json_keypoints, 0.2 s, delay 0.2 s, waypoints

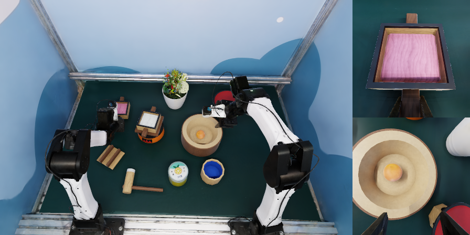R 419 -162 165, 22 41 -88, 96 8 28, 68. L 487 315 26, 76 2 -65, 2 -100 0, 20. Camera -80 7 901, 56 1 -83, 3 -100 1
{"right": {"points": [392.5, -211.3, 271.5, 376.8, -165.6, 153.1, 461.2, -158.6, 177.4]}, "left": {"points": [395.5, 312.8, 103.5, 487.5, 294.8, 26.0, 486.8, 334.6, 26.1]}}

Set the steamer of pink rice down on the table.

{"right": {"points": [388.9, -177.6, 254.4, 350.0, -135.9, 140.0, 438.0, -134.4, 144.6]}, "left": {"points": [395.6, 312.9, 103.8, 487.1, 304.8, 25.9, 486.6, 324.7, 25.8]}}
